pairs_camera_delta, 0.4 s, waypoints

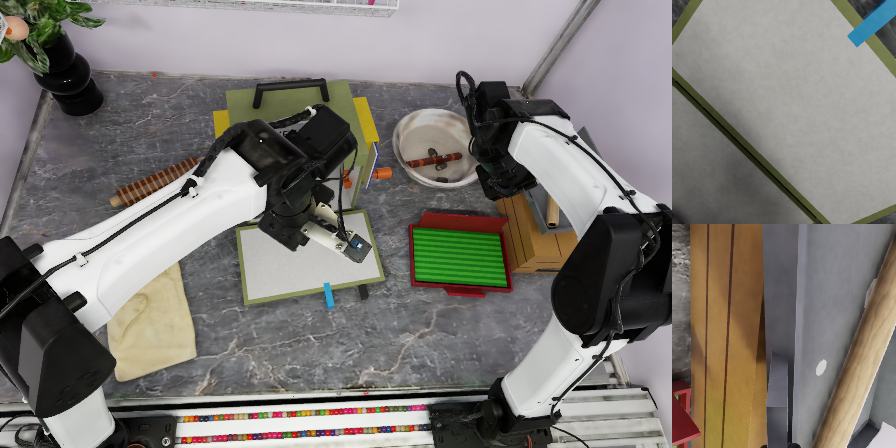R 340 -69 736, 60 24 76, 78 -38 -49, 6. L -50 2 646, 6 27 96, -57 80 -19, 28. Camera 734, 9 -44 -89

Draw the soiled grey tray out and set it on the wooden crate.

R: position x=+14 y=+5 z=+18 rotation rx=-1.6 ry=+5.0 rz=+6.5 grip=-6 | L: rotation rx=-0.1 ry=+0.1 rz=+0.0 grip=-1
